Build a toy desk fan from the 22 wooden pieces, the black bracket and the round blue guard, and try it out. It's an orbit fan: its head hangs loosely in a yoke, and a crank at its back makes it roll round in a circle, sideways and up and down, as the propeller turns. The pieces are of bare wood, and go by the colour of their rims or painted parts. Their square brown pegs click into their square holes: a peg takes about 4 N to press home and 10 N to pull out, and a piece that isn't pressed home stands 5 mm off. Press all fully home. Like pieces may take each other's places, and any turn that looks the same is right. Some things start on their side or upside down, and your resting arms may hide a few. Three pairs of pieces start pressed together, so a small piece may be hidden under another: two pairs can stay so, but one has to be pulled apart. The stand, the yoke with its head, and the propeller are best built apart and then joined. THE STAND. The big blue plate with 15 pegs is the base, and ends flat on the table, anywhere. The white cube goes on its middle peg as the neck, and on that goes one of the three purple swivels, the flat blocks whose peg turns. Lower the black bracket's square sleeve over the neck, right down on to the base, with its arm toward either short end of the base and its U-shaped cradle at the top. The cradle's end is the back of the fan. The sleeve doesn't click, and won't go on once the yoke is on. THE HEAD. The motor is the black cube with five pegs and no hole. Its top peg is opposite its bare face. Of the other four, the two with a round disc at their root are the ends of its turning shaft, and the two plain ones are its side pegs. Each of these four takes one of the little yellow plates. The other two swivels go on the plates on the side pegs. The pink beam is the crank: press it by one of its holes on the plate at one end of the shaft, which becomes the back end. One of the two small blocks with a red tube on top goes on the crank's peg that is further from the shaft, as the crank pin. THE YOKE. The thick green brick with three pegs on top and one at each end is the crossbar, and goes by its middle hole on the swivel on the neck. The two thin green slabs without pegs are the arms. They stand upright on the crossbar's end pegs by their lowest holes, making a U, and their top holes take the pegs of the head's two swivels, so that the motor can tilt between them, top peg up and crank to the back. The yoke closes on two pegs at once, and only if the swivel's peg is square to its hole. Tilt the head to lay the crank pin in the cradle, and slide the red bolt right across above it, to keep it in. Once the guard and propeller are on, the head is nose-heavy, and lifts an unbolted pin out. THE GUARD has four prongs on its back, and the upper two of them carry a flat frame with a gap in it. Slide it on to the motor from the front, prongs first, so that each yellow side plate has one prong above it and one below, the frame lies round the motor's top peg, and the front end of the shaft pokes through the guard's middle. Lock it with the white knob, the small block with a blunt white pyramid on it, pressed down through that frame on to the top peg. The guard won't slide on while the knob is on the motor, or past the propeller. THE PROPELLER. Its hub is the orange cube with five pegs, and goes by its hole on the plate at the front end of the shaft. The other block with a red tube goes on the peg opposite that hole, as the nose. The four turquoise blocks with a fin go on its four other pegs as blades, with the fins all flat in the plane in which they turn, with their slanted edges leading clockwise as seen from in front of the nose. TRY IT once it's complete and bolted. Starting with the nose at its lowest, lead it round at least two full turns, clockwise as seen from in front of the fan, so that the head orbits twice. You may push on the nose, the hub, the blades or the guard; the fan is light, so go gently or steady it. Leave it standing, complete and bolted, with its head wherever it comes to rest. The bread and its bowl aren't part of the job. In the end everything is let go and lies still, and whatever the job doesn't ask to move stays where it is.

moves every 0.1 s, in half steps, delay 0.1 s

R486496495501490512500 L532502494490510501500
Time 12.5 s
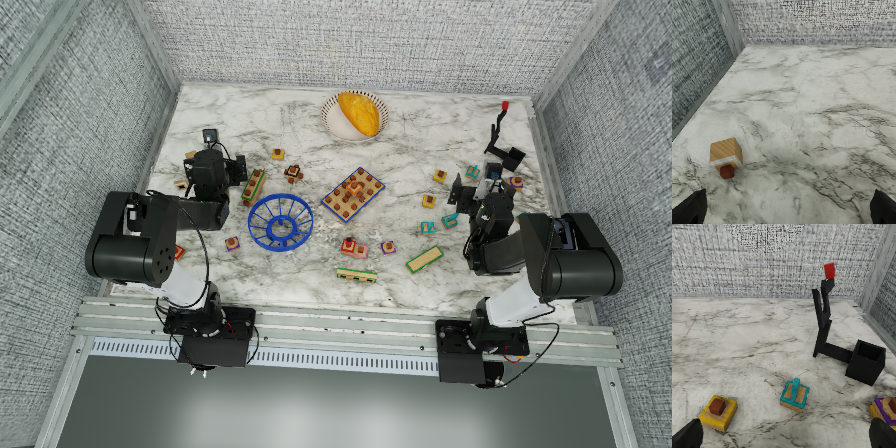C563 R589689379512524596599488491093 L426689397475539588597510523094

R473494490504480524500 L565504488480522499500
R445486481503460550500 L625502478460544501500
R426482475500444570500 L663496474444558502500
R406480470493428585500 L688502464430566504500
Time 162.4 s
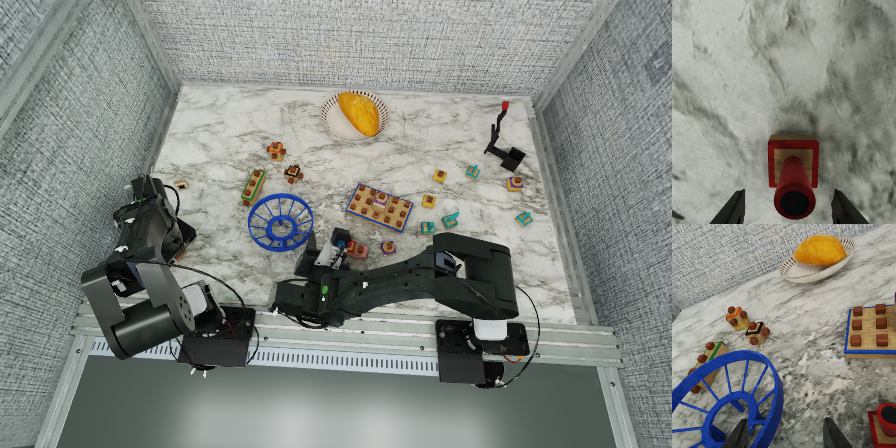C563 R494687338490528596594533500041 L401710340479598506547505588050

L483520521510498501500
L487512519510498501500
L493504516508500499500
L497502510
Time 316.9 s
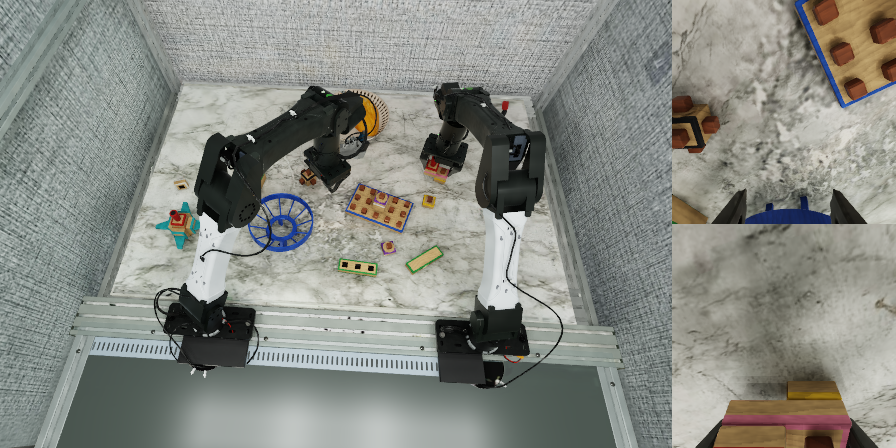C563 R572710401493600499595506468063 L495692382496600499566501425050

R500504498 L338546572475436516500
R500504498 L331550553473438516500
R500504498 L324552541473442518500
R500504498 L349550520473452516500
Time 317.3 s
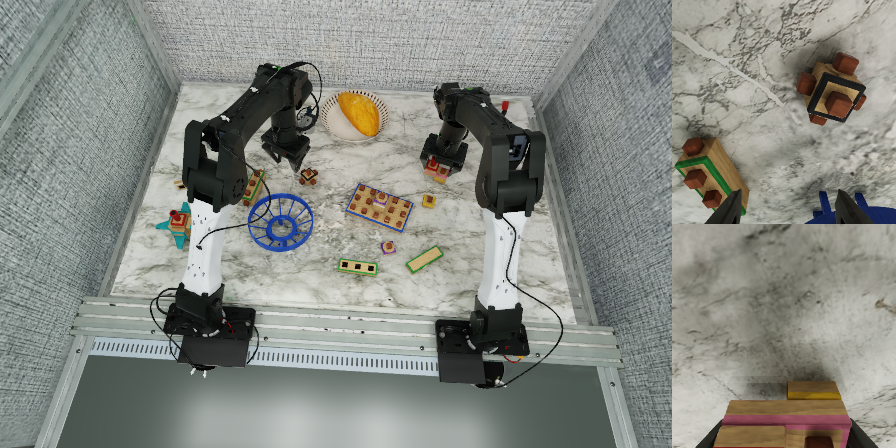C563 R572710401493600499595506468063 L468695397494599489589500454054

R500504498 L376546504475464516500
R500504498 L431538490479480509500
R500504498 L469530486484492507500
R500504498 L493526486486498503500
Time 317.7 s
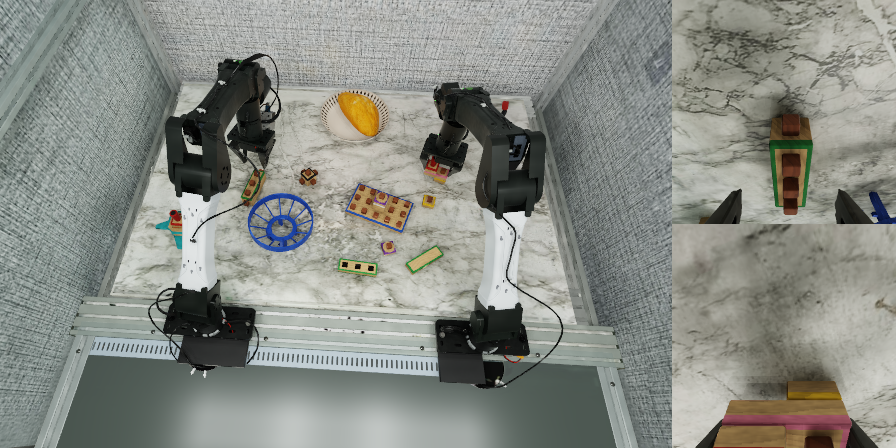C563 R572710401493600499595506468063 L448699401491598480596503473054

R500504498 L497524488488500503500
R500504498 L497526488488500503500
R500504498 L497528488488500503500
R500504498 L497526490490500501500
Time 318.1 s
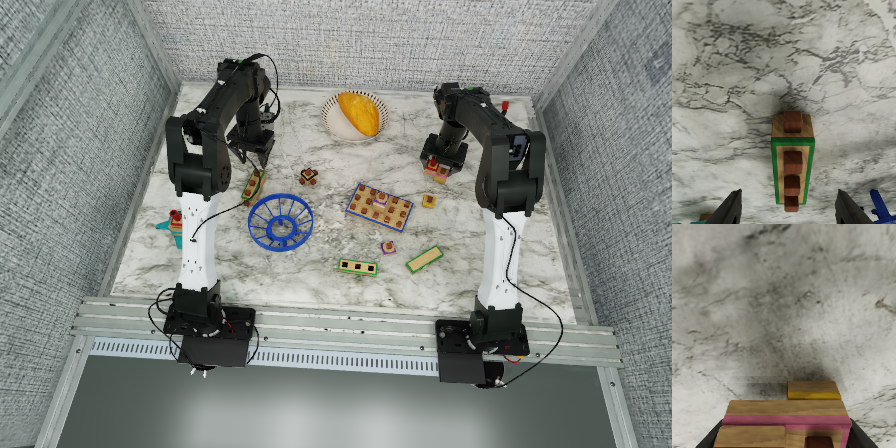C563 R572710401493600499595506468063 L448700400491597478596503473054

R500504498 L499516492494500500500
R500504498 L500504496
R500504498
R500504498
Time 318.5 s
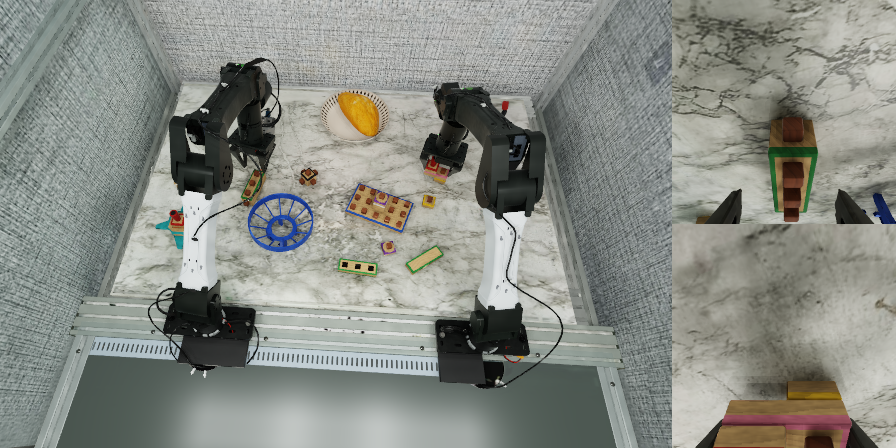C563 R572710401493600499595506468063 L448702400490596476596503473054

R500504498
R500504498
R500504498
R500504498 L500512496
R500504498 L500522494
R502504498 L503540492
R500504498 L508550499508500499500
R500504498 L508546507512500499500
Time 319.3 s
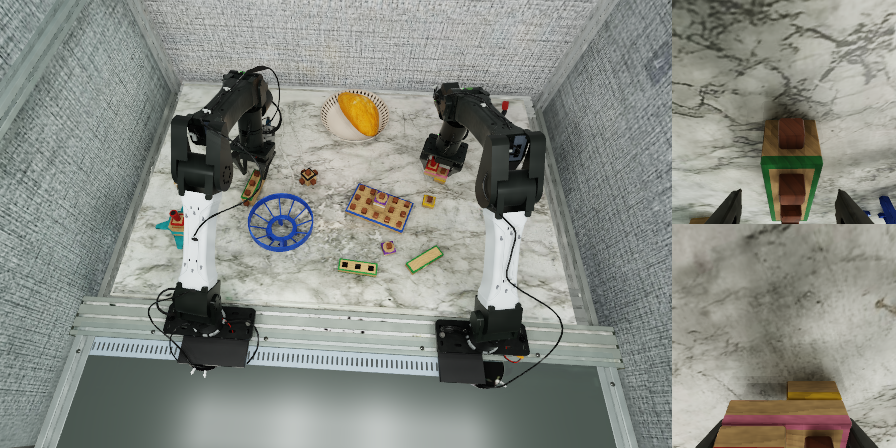C563 R572710401493600499595506468063 L448709395489594469596502472054

R500504498 L509534517516498497500
R500504498 L510516527520498497500
R500504498 L508506528518498497500
R500504498 L506496526516498497500
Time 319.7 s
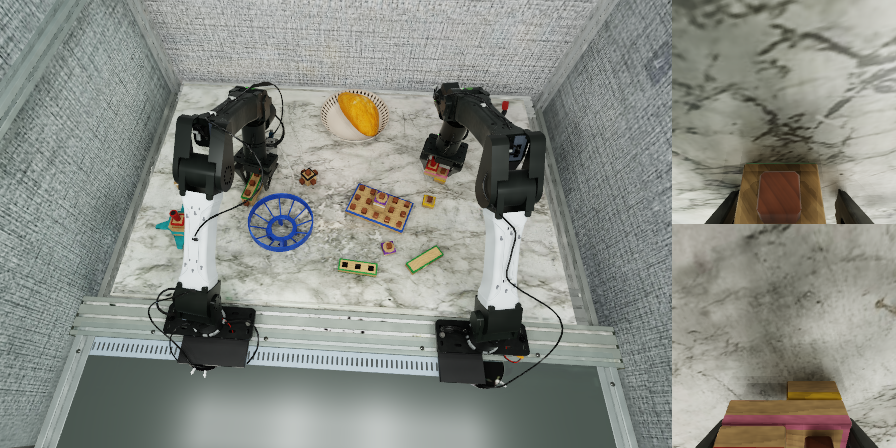C563 R572710401493600499595506468063 L448715394489595470596503473054

R500504498 L506496526516500497500
R500504498 L506496526514500497500
R500504498 L506496526514500497500
R500504498 L506496526514500497460
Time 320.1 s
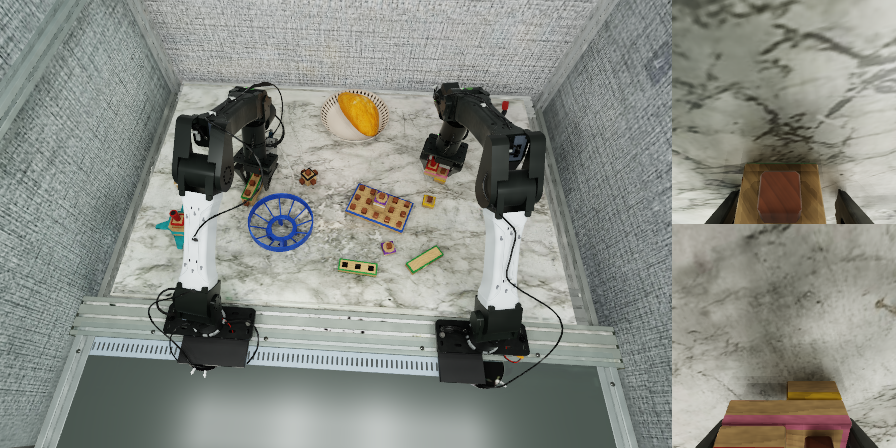C563 R572710401493600499595506468063 L448715394489595470596503473054

R500504498 L506496526514500497460
R500504498 L505496522512500497466
R500504498 L503496520512500497470
R500504498 L503496520512500497470
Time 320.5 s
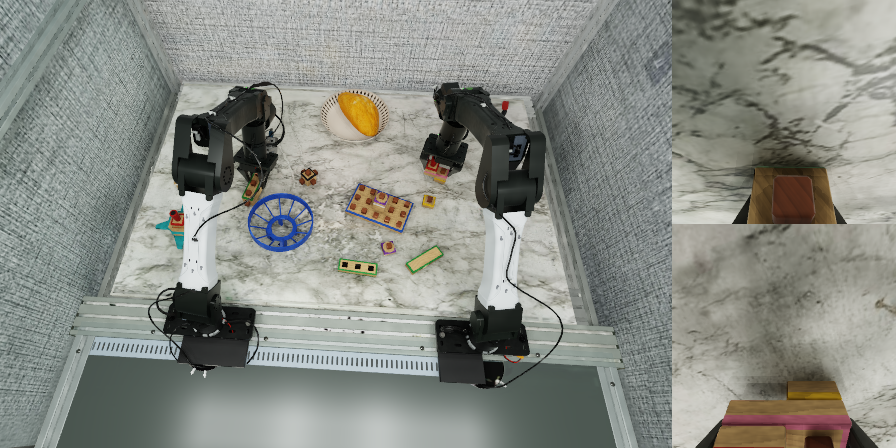C563 R572710401493600499595506468063 L448715395489595471596503473031

R500504498 L503496518510500497470
R500504498 L503496516508500497490
R500504498 L503496514506500498490
R493498488 L503482512
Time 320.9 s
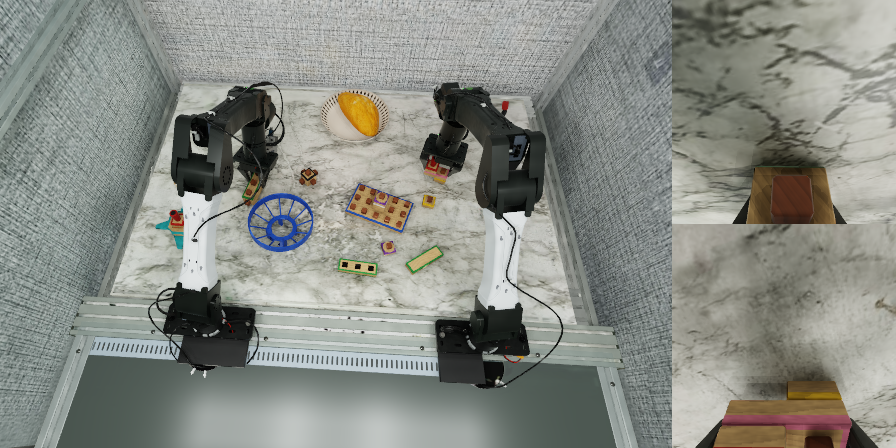C563 R572710401493600499595506468063 L448715395489596473596503473031

R485494477 L503468508
R475484459 L510412501506502498490
R468474444 L517360489
R452448405491510511490 L533316458511510487490
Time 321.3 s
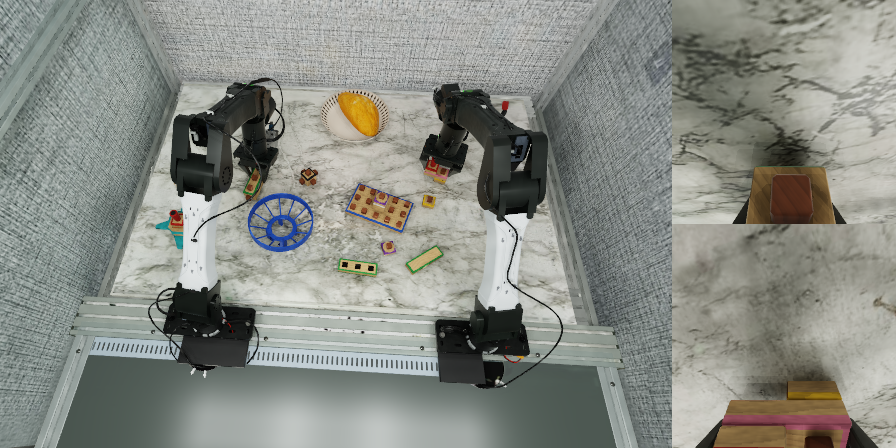C563 R571709399495600501595505468063 L450708400491598481596504473031

R442422377487520521490 L549300425515518477490
R439406362484530531490 L567312390520528467490
R441394365486538537490 L580336379521536459490
R444402369487544541490 L596368372525544452490
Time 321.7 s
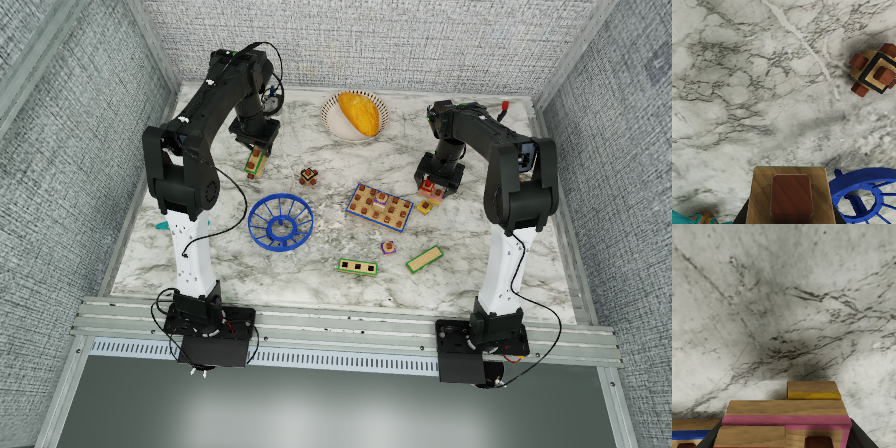C563 R565706379487599490591508460063 L458678394503600502594498465031

R445420363479546543490 L609388383531552444490
R443440355471548546490 L623408382536560436490
R441450353465550546490 L633418385540566429490
R439458354459552551490 L643438387543572425490
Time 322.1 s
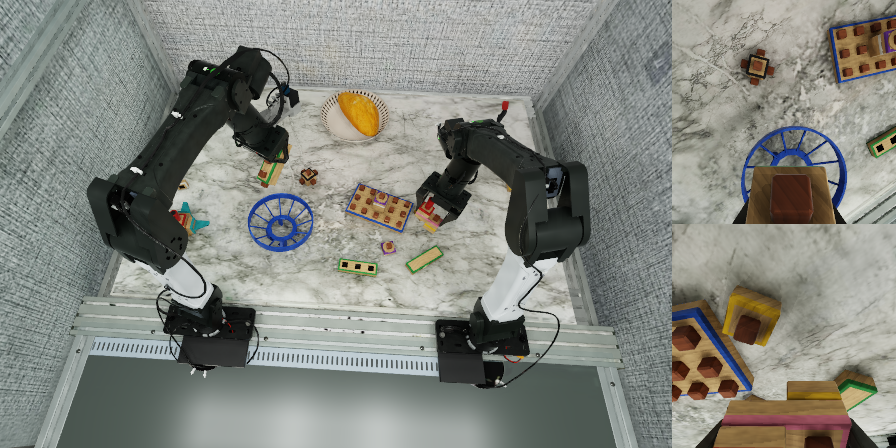C563 R559700353465591479577515437063 L476657371537591520575483436031

R437462360455554553490 L649450392545576423490
R445466391461550549490 L654474396545580421490
R451468421467544544490 L656484400547582419490
R462464466484530531490 L654510400547580419490
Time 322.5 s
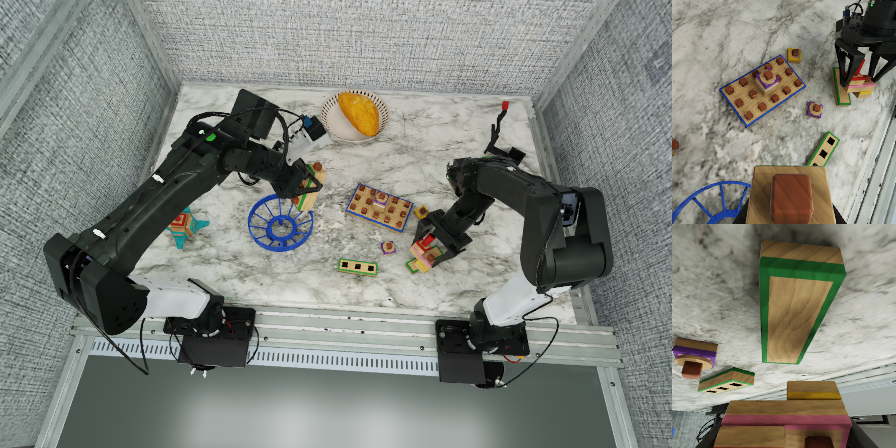C563 R554701332445578469559510420063 L494655352570570517543478412031

R472464496497520522490 L652524400547580417490
R479462511507512516490 L637550411541566427490
R485466513509508511490 L623564424536552436490
R487468509509506509490 L591576454527530452490
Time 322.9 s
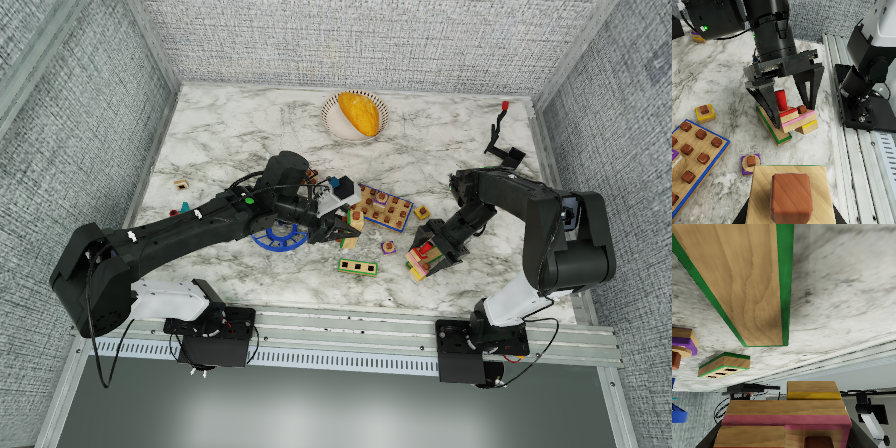C563 R551700329437571469551508415063 L515672332591541491496487401031

R489470509507506510490 L563580476522514463490
R490474507506504508490 L538546498516504471490
R494482504502502506490 L525520510514500475490
R498488502 L517490513513498481490
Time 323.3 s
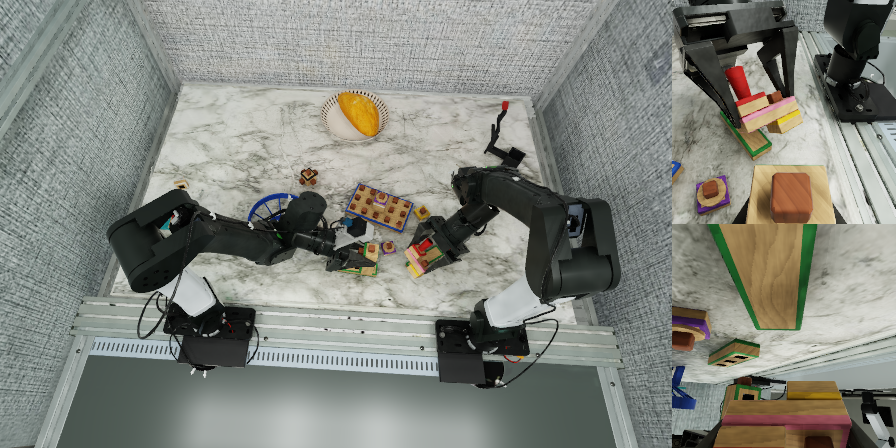C563 R550697329434569472549513414063 L522688328594532487489492401031

R500492502 L511488509509500487490
R500496502 L504498504504500496490
L502508502
L500512500
